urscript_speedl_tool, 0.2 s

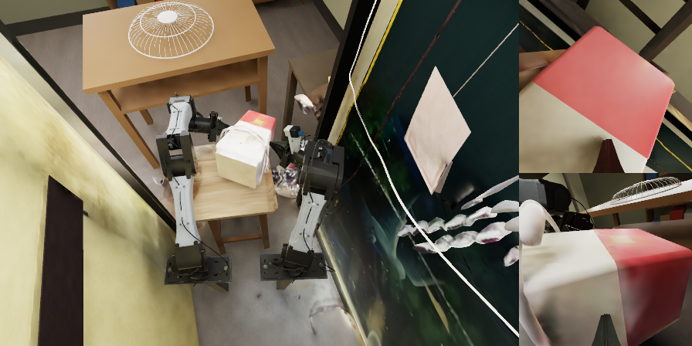R 40 827 548, -83 6 56, 55 26 79, 0. L -104 822 613, 97 24 3, 16 -75 64, 0. Camera 913, -1 89 46, 100 1 0

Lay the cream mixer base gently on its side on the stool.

speedl(in_tool([0.006, 0.034, -0.034, -0.13, 0.02, 0.01]), a=5) # right
rq_move(255) # right
speedl(in_tool([0.008, 0.007, -0.002, -0.01, 0.04, 0.13]), a=5) # left
rq_move(255) # left
